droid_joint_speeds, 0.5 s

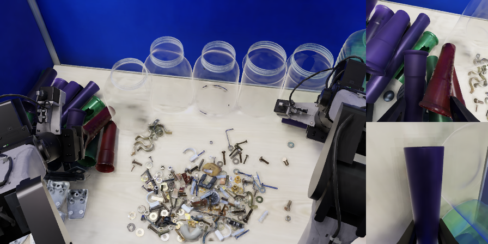R joints -14 115 74 -25 0 -92, 442 -270 21, 39 -9 -92, 90 -19 40, 27. L joints 35 77 36 -13 29 19, 301 280 81, 69 -11 -72, 3 -98 18, 59. Camera -86 -17 811, 53 8 -85, 14 -99 0

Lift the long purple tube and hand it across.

[0.17, -0.21, -0.20, -0.01, -0.12, -0.14, 1.00, 0.13, -0.19, 0.09, -0.37, 0.14, 0.12, 0.36]
